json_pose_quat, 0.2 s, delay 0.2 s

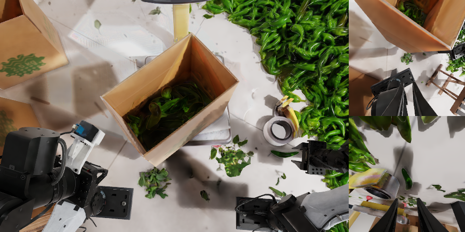R 187 -366 67, 20 34 -92, -98 5 -19, 39. L 74 188 364, 27 -32 -91, -36 -91 22, 19. Camera 52 -1 905, 28 6 -96, 7 -100 -4
{"right": {"position": [0.187, -0.366, 0.067], "rotation": [0.193, -0.689, 0.697, 0.053], "gripper": 0.039}, "left": {"position": [0.074, 0.188, 0.364], "rotation": [0.141, 0.963, -0.164, 0.162], "gripper": 0.019}}

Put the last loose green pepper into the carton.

{"right": {"position": [0.186, -0.364, 0.068], "rotation": [0.195, -0.688, 0.697, 0.058], "gripper": 0.040}, "left": {"gripper": 0.018}}
